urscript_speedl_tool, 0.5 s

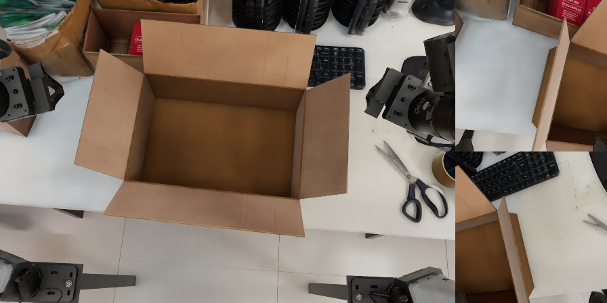R 257 598 255, -8 88 47, 90 27 -34, 89. L -307 598 272, 19 89 42, 95 -27 14, 90. Camera 914, -1 96 29, 100 1 0

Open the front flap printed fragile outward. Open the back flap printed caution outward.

halt
